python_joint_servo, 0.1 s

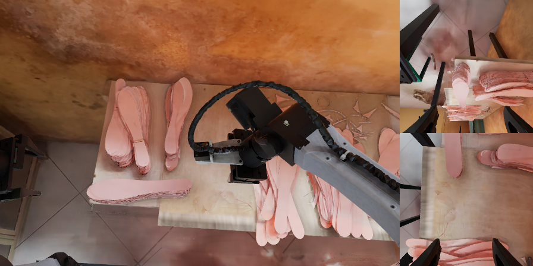R joints 42 103 85 -59 -16 -51, 256 -20 133, -2 35 -94, 100 8 1, 61. L joints 36 85 71 -85 21 -60, 209 387 159, 10 -36 -93, 99 14 5, 79. Camera 47 37 815, 38 2 -92, 5 -100 0
right.servo_j([0.730, 1.796, 1.480, -1.030, -0.274, -0.894])
right.gripper.move(0.061)
left.servo_j([0.625, 1.475, 1.240, -1.476, 0.361, -1.052])
left.gripper.move(0.079)

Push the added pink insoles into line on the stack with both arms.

right.servo_j([0.722, 1.768, 1.498, -1.102, -0.306, -0.932])
right.gripper.move(0.062)
left.servo_j([0.640, 1.494, 1.260, -1.534, 0.309, -1.017])
left.gripper.move(0.080)
